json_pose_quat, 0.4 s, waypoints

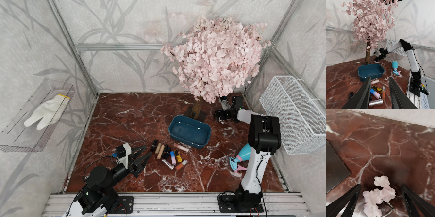R 530 -333 23, 62 16 -77, 26 -96 1, 85. L 148 126 278, 61 -78 13, -79 -59 17, 40. Camera -122 52 880, 63 1 -77, 0 -100 -1
{"right": {"position": [0.530, -0.333, 0.023], "rotation": [0.041, -0.932, -0.127, -0.336], "gripper": 0.085}, "left": {"position": [0.148, 0.126, 0.278], "rotation": [0.384, 0.617, -0.238, 0.644], "gripper": 0.040}}

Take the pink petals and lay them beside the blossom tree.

{"right": {"position": [0.526, -0.332, 0.075], "rotation": [0.034, -0.918, -0.132, -0.372], "gripper": 0.087}, "left": {"rotation": [0.384, 0.616, -0.238, 0.645]}}
